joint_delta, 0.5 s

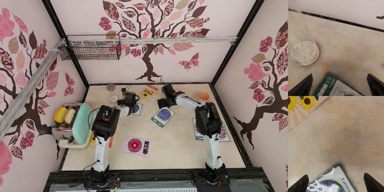R joints 24 127 97 -33 4 8, 492 -101 47, 45 12 -89, 25 -97 -1, 93. L joints -19 125 76 11 -31 -25, 543 208 45, 80 28 -54, 34 -94 2, 93. Camera -119 67 888, 64 -1 -77, -2 -100 -1

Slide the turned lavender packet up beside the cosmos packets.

R500500500500500500501 L503505497503491504501
